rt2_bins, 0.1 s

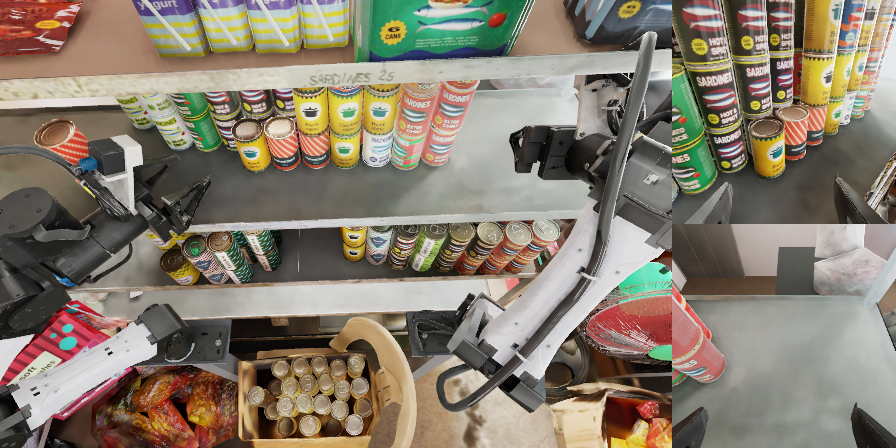R 191 -355 428, 83 1 -55, 0 -100 -3, 92. L 161 170 419, 76 -65 -7, -65 -76 0, 64. Camera -165 -45 839, 48 1 -88, -3 -100 -2

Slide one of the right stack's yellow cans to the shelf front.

0 128 128 128 128 128 128 0 130 121 129 128 128 127 77
